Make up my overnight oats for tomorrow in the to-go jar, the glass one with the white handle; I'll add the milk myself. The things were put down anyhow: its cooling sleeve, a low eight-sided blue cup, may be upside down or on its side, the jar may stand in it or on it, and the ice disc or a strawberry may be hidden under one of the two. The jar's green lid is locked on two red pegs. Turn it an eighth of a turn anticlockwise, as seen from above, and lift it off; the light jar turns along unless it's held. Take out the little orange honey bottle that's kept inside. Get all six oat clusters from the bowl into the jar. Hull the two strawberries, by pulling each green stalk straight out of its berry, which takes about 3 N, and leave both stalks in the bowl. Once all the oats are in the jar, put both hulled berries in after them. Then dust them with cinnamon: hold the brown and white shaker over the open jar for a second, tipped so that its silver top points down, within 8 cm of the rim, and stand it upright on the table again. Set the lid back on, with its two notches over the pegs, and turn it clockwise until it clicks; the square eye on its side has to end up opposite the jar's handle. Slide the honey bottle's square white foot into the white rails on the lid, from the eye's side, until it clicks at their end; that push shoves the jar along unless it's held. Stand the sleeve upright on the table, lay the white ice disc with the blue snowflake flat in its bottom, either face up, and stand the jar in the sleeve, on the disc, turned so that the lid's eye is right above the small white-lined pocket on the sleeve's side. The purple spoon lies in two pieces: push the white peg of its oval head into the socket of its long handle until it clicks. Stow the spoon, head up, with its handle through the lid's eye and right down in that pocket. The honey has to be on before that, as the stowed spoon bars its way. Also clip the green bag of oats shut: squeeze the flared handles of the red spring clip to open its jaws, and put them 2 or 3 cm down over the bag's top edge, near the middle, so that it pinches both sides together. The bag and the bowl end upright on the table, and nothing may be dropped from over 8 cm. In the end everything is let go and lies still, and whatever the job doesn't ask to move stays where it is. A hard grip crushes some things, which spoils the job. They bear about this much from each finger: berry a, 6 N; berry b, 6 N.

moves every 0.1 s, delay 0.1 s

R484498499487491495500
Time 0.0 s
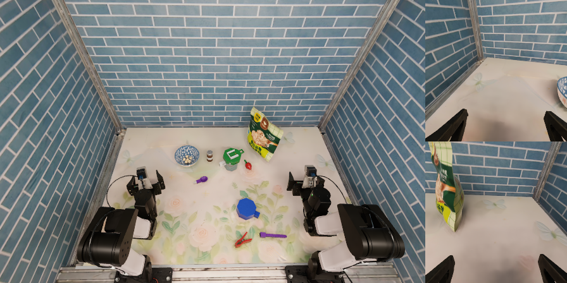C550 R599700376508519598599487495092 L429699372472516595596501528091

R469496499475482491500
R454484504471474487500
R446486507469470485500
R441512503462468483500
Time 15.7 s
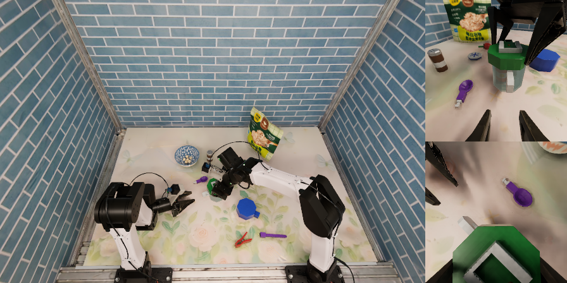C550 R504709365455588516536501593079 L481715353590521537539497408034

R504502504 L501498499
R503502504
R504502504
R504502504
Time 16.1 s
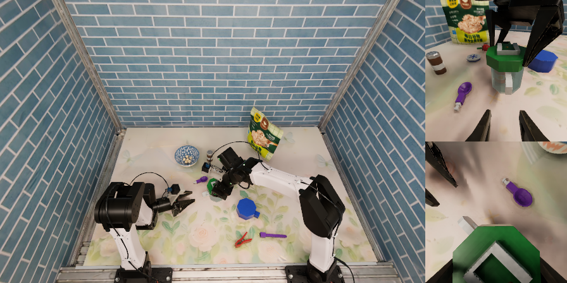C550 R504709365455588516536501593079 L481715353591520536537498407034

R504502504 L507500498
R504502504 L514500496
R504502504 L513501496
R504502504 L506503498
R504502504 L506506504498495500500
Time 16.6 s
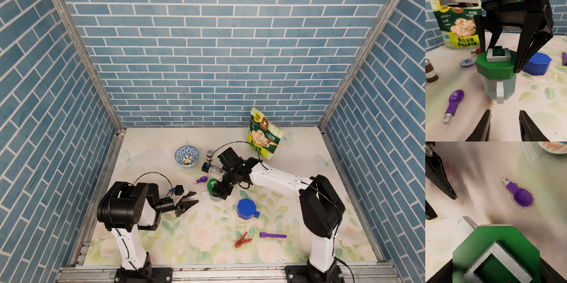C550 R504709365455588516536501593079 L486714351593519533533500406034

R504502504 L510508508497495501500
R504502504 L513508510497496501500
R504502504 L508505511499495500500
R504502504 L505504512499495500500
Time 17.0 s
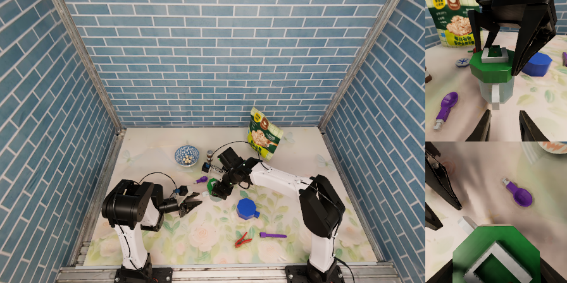C550 R504709365455588516536501593079 L490715352593520532533499406034

R504502504 L504505510499495500500
R504502504 L506504510499496500500
R504501505 L507504510499496500500
R504502504 L506504510499496500500
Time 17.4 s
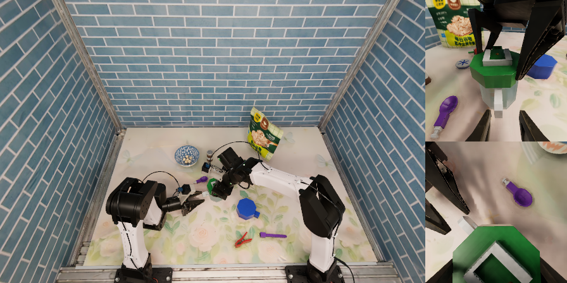C550 R504709365455588516536501593079 L492716353592520533534499406034

R504502504 L506504509499496500500
R504502504 L504504509499496500500
R504502504 L501504507499496500500
R504502504 L499503507499496500500
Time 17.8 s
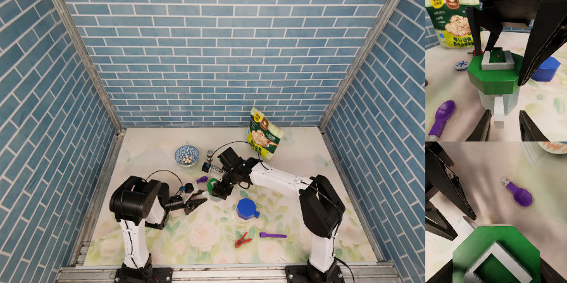C550 R504709365455588516536501593079 L494716354592520533534499406034

R504502504 L498503506499496500500
R504502504 L498503505499496500500
R504502504 L498503505499496500500
R504502504 L498503505499496500500
R504502504 L498504504499496500500
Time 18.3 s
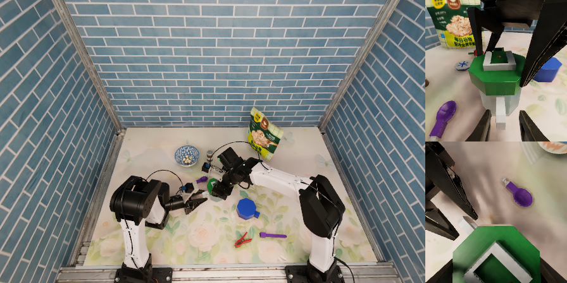C550 R504709365455588516536501593079 L494716355592520533534499406034

R504502504 L498504504498497500500
R504502504 L499503503498497500500
R504502504 L499502502
R504502504 L499502502
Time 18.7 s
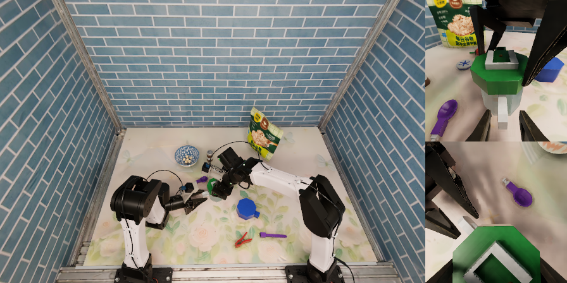C550 R504709365455588516536501593079 L494716355592520534535499406034

R504502504 L499502502
R504502504 L499502502
R504502504 L499502502
R504502504 L499502501
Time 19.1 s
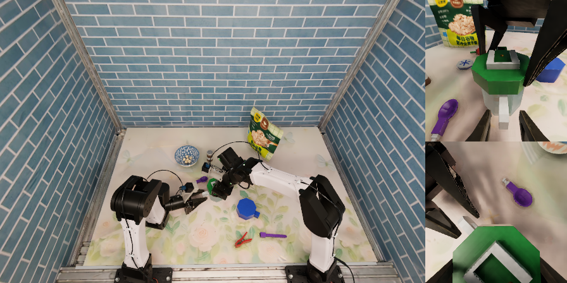C550 R504709365455588516536501593079 L494716356591520535536498407034

R504502504 L500502501
R504502504
R504502504
R504502504
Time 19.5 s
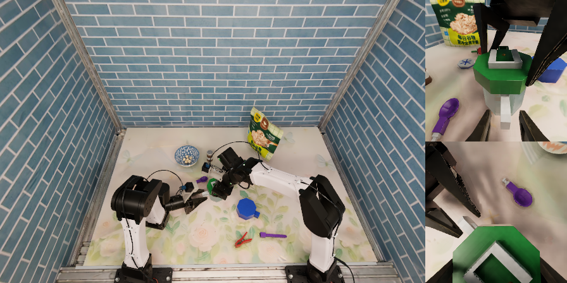C550 R504709365455588516536501593079 L494717356591520536537498407034

R504502504
R504502504 L499501499500500500494
R504501504 L499500499500500500494
R504502504 L500500499500500500488
R504502504 L500500499500500500488
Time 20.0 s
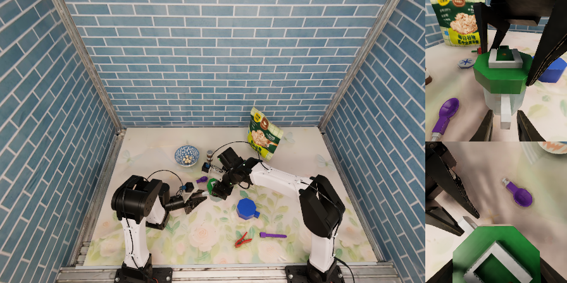C550 R504709365455588516536501593079 L494717356591520536537498407027

R504502504 L499500499500500500488
R504502504 L499500499500500500489
R504502504 L500500499500500500491
R504502504 L500500499500500500494
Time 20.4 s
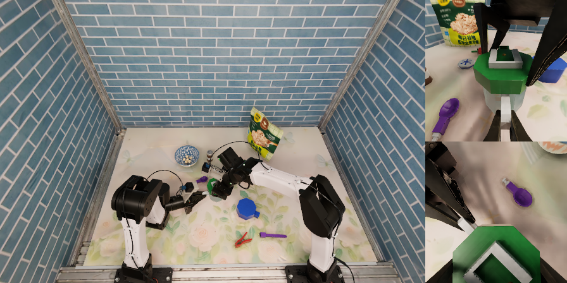C550 R504709365455588516536501593079 L494717356591520536537498407010

R504502504 L499500499500500500494
R504502504 L500500499500500500495
R504502504 L499500499500500500495
R504502504 L499500499500500500504
R504502504
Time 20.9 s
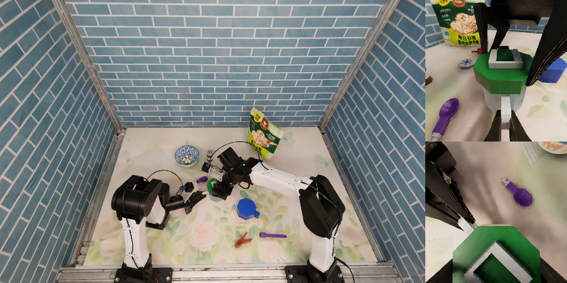C550 R504709365455588516536501593079 L494717356591520536537498407010

R504502504
R504502504
R504502504
R504502504
R504502504
R504502504
R503502502501492501500
R503502500500482501500
R503502500500474501500
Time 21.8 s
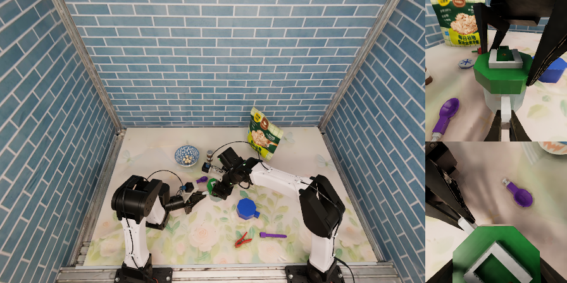C550 R504709365454588515534501594079 L494717356591520536538498407010

R502502500500469500500
R502502498500466500500
R503502498501465501500
R503502499501465501500 L501501498
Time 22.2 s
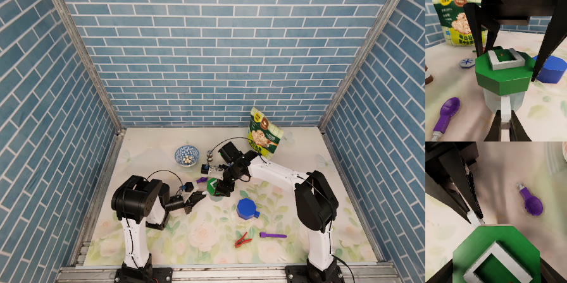C550 R502709365452588501508503600079 L494717356591520537538497408010

R502502500502465502500 L501501498
R502502501502465502500 L501501498
R502501501502465503500 L501501498
R502501500502475503500 L502501497
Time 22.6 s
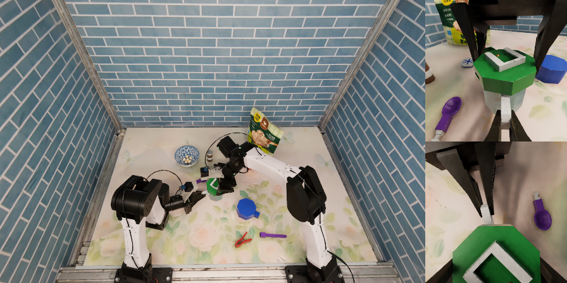C550 R501709364454588486475503597079 L493717357590520538539497408010

R502501499501484503500 L502501497
R502501499501491503500 L503501497
R502501500500495502500 L503501497
R502501500500497502500 L503501497
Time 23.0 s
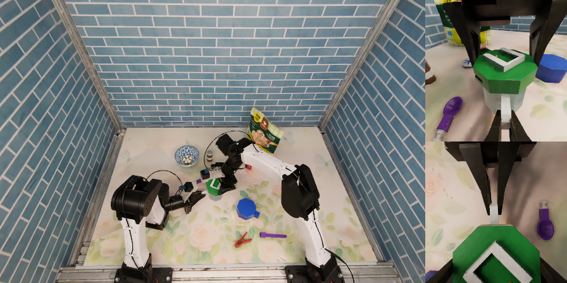C550 R501709364456587480460501592079 L493717357590520538539499408010

R502501500 L502500497
R502501501 L502500497
R502501500 L503500497
R502501500 L503500497
R502501500 L503500497
R502501501 L503501497
R502501501 L503500497
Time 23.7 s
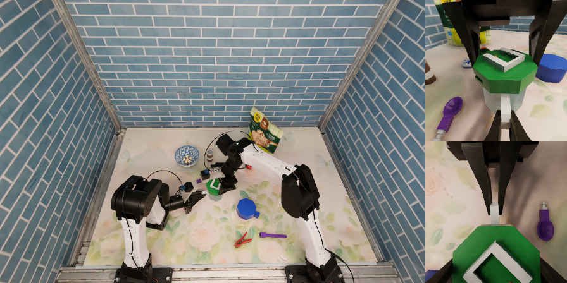C550 R501709364456587480459501591079 L493717357590520538539499408010

R502501500 L502500497
R502501500 L502501497
R502501500 L502501497
R502501500 L502501497
R502501501 L503500497
R502501501 L502500497
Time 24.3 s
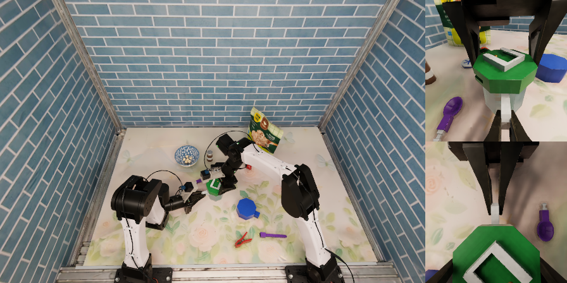C550 R501709364455587479459501591079 L493717357590520538539499408010

L502500497
R502501500 L502500497
R502501500 L502500497
R502501501 L502500497
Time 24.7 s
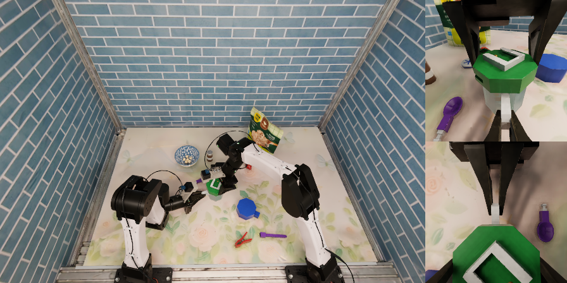C550 R501709364455586478458501591079 L493717357590520538539499408010

R502501501 L502501497
R502501501 L502501497
R502501501 L502500497
R503467499499500499500 L502500497
R504433497498500498500 L502500497
R507429480501500500500 L502500498
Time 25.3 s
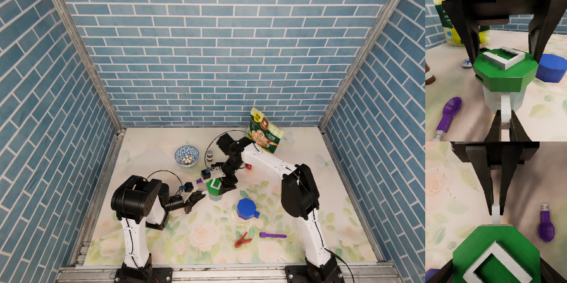C550 R501707364455586477458503591079 L493717357590520538539499408010

R512441460505500502500 L501501499
R516489426 L500500501
R506513418 L499500503
R481527425505501503500 L499500503
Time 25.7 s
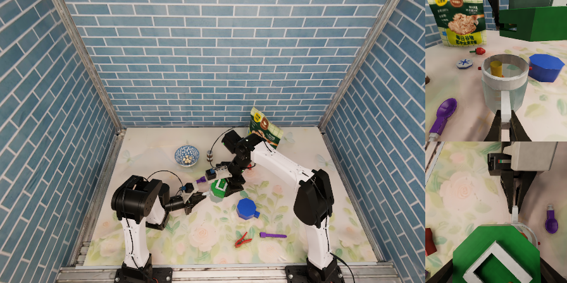C550 R506696351457587476458504590079 L494717355592520535536498407010

R465533437507502505500 L499500504
R448535458507504506500 L499500504
R439537471506505507500 L499500504
R451520490506506507500 L499500504
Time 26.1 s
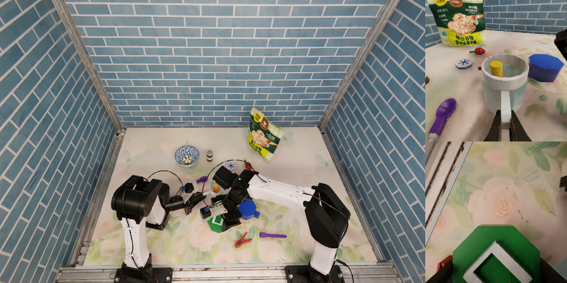C550 R500711325460588473454506588079 L494717355592520535536498407010

R471511499504507504500 L499500504
R487500504503506502500 L499500504
R493493506503505502500 L499500504
R494504504502503502500 L499500504
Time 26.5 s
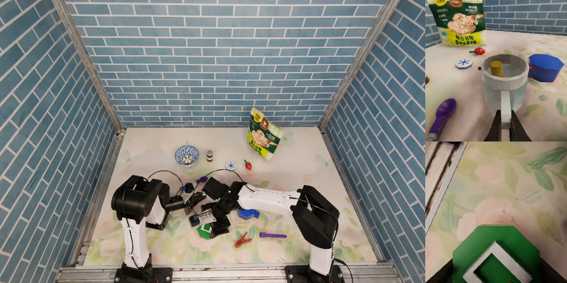C550 R492717323457587476456503590079 L494717355592520535536498407010

R494515503502502502500 L498500504
R496526502502502501500 L498500504
R497533501 L499500504
R496522502 L499500504
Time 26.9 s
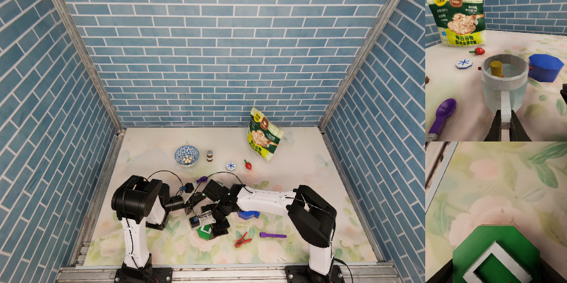C550 R492723323457587476457503590079 L494717355592520535536498407010

R494508503503502502500 L499500504
R494502503502502502500 L498500504
R497501501 L498500504
R498501500 L499500504
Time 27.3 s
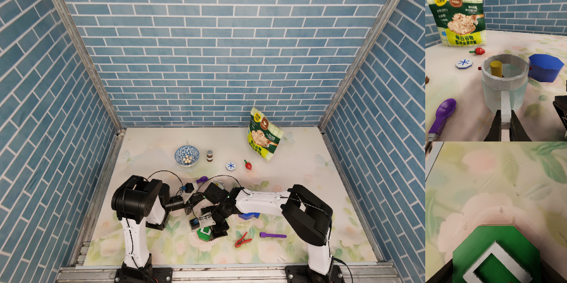C550 R491726323455587477457501590079 L494717355592520535536498407010

L498500504
L498500504
L498500504
L498500504
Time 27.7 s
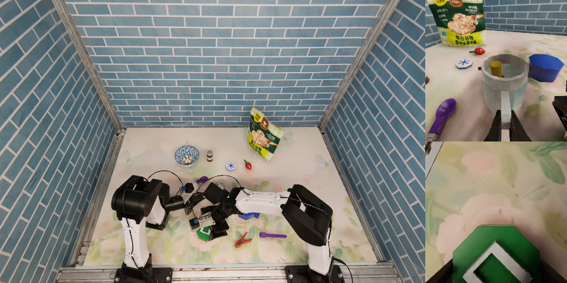C550 R491726324455586478457501590079 L494717355592520535536498407010

L498500504
L499500504
R501502501 L499500503
R501502500 L499500503
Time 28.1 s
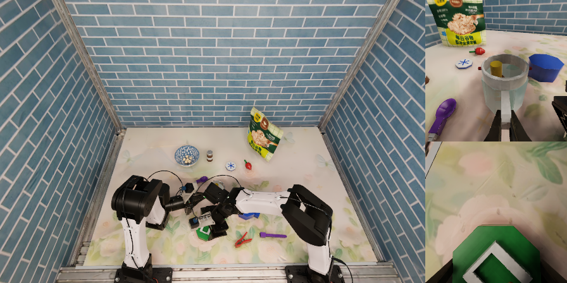C550 R491726324454586478459501591079 L494717355592520535536498407010

R502502500 L499500503
R502502500 L499500503
R502502500 L499500503
R502502500 L499500503
R502502500 L499500503
R502502500 L499500503
R502502500 L499500503
R502502500 L499500502
R502502500
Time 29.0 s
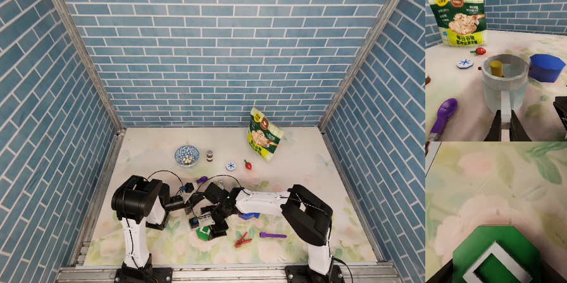C550 R491726324454586478459501591079 L494717356591520536537498407010

R502502500
R502502500
R502502500501500499514 L500500500500500500524
R502502500501500499513 L500500500500500500524
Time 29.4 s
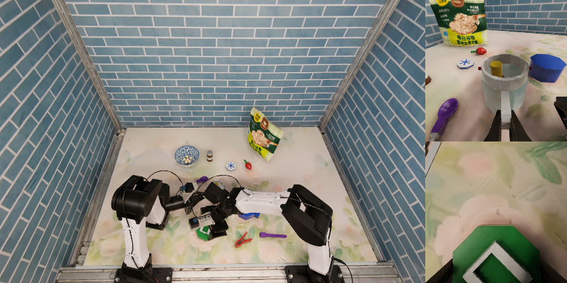C550 R491726324454586478459501591080 L494717356591520536537498407013

R501501500501499499509 L500500499500501500516
L501500498
L501499497
L501500496
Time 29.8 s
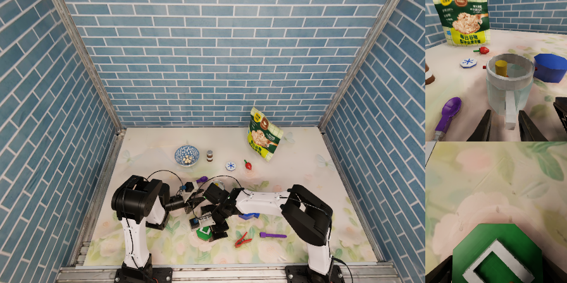C550 R491727324455587479459501591090 L494717357590520538539499408032

R503468497499499498500 L487481488496503500500
R506437495498499496500 L474462479493504500500
R504414496499499497494 L467442471495505499500
R502398498501499501494 L469440464496507499500
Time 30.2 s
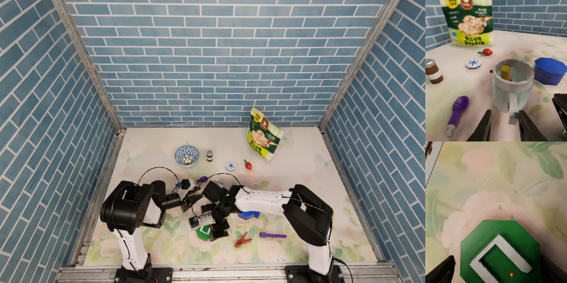C550 R492721324458588478459504591090 L488708357589520541542499409032

R509414511501508497488 L475471448492508499500
R518438522499517489488 L477496438490508499500
R527465539497528482488 L486509450491508499500
R532480552496536478488 L497512464493508498500
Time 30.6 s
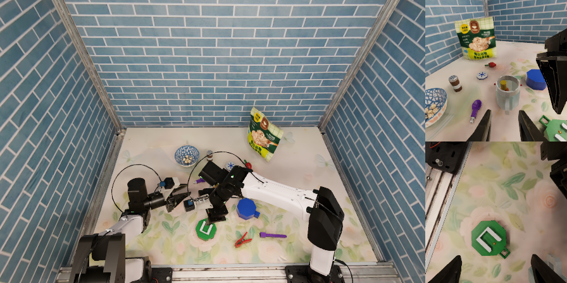C550 R490694330456589485466499594074 L477692348588519543543504410032

R535493559495541477488 L504509479494508498500
R535497559495543478488 L505506484496507498500
R537512555497543480488 L505503486498506498500
R538525553499543481488 L504501487499506497500
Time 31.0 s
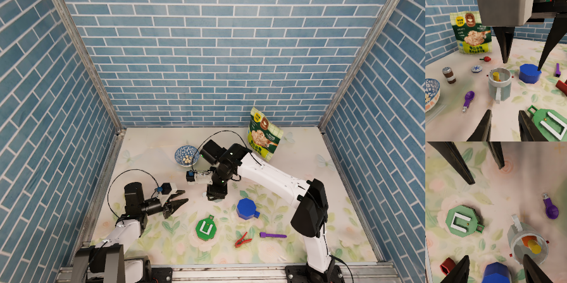C550 R497692351470595498505503600056 L476695344589522541542500409032

R531524533499531485488 L504500488500506497500
R519513519499519491488 L504500488500506497500
R508498507501509497488 L505500488500506497500
R502489503502505500492 L505499488500506498500
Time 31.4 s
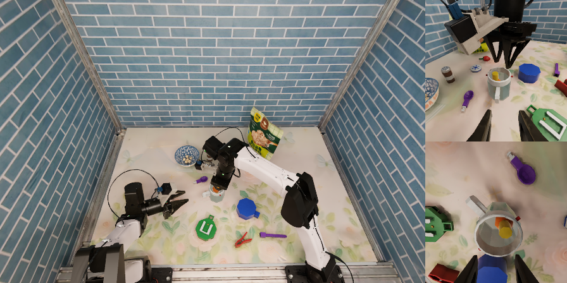C550 R507701362486599503534502594038 L476695344589522540542499409032

R500488502502503501500 L504499488500506498500
R500488501 L504499488500506498500
R499488501 L504498489500505497500
R499489501 L504497489501506497500
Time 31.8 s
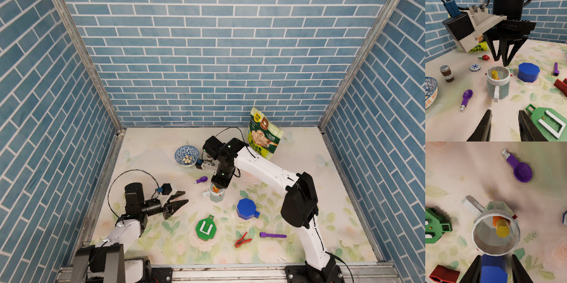C550 R508701363487599504536501593033 L476696344589522540541498409032

R499489500 L504497490501505497500
R499489500 L504497490501505497500
R500490500 L505497489501505497500
R500490500 L504497490501505497500
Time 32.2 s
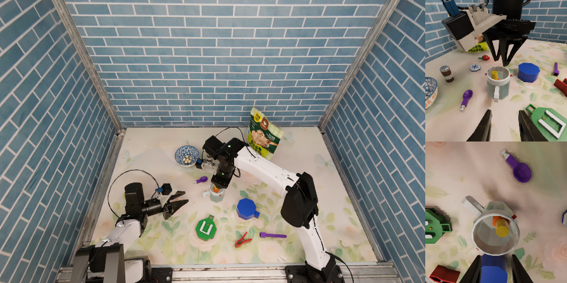C550 R507701363487599504537501593033 L476695344589522540541499409032

R500490500 L504498489500505497500
R500490500 L504498490500505497500
R500490500 L504498489500505497500
R499490500 L504498489500505497500
R499490500 L504498490500505497500
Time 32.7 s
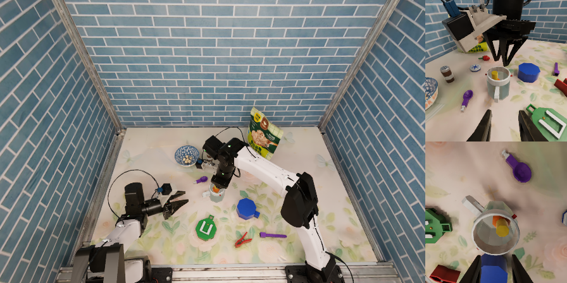C550 R508700363487599504537501593033 L476695344589522540541499409032

R499492500 L504498489500505497500
R500494499 L504498490500505497500
R500495499 L504498490500505497500
R500495500 L504498489500505497500
R500495500 L504498489500505497500
R500495499 L504498490500505497500
R500495500 L504498490500505497500
R500495500 L504498490500505497500
R498495503504503507500 L504498490500505497500
R496496507507506512500 L504498489500505497500
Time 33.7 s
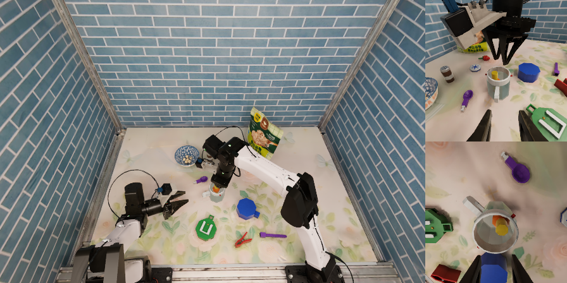C550 R507700363486599505537501593033 L477695344589522540541499409032

R498497508509508516494 L503498490500505498500
R496492510510509519494 L502498493500503498500
R494488511508507516500 L502498494
R492487511506505512500 L502498495
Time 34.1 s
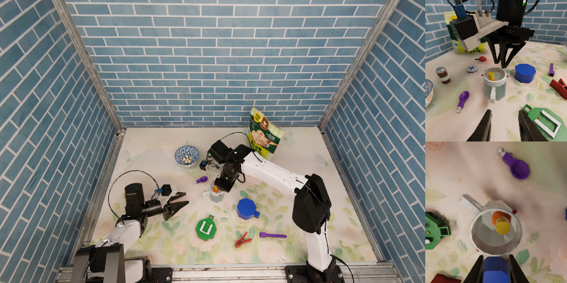C550 R510702362480597510543500590027 L477695342590521538539498408032

R491489509504502508500 L501498495
R494493504502501506500 L501498496
R493502504502501505500 L501498496
R491509504502500505500 L502498496
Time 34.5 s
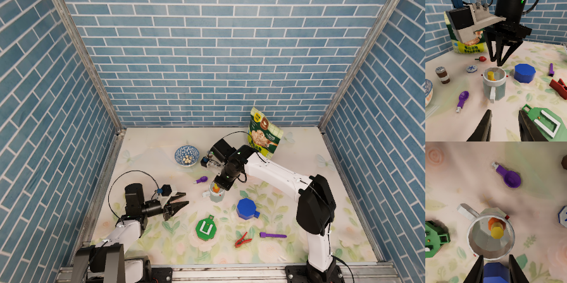C550 R508701364475596514546499589027 L477695342590521537539497408032

R490514504501500504500 L501498496
R491510504501500504500 L501498496
R491511504501500503500 L501498496
R493515503 L502498496
